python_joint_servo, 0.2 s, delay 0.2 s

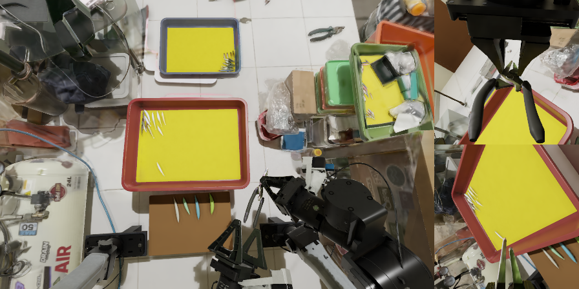R joints 24 51 64 -60 -18 77, 197 -167 456, 47 54 -70, -52 -47 -71, 22. L joints -98 95 77 -20 -70 10, 98 -109 473, 89 -40 -21, -43 -57 -70, 92. Camera 218 -35 912, 17 -4 -98, -5 -100 3
right.servo_j([0.418, 0.889, 1.120, -1.054, -0.311, 1.337])
right.gripper.move(0.022)
left.servo_j([-1.713, 1.661, 1.352, -0.352, -1.217, 0.172])
left.gripper.move(0.092)

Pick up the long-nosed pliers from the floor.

right.gripper.move(0.016)
left.servo_j([-1.687, 1.661, 1.322, -0.226, -1.197, 0.261])
left.gripper.move(0.076)
